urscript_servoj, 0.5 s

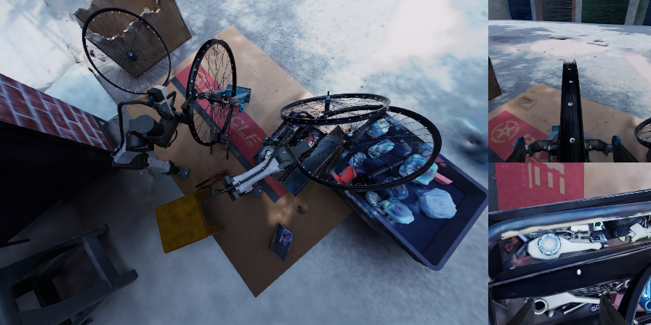R joints -48 81 88 -90 -22 -99, 211 -401 245, 37 16 -91, 77 -61 21, 51. L joints -68 92 124 -41 -61 -8, 269 -7 545, 99 -10 -6, -10 -99 1, 69. Camera 2 -359 1003, 16 15 -98, 23 -97 -11
servoj([-0.8315, 1.4067, 1.5445, -1.5698, -0.3884, -1.7331]) # right
rq_move(113) # right
servoj([-1.1871, 1.5987, 2.1704, -0.7236, -1.0721, -0.1384]) # left
rq_move(63) # left

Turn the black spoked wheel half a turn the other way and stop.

rq_move(111) # right
servoj([-1.2102, 1.6096, 2.2085, -0.6678, -1.1011, -0.0383]) # left
rq_move(59) # left
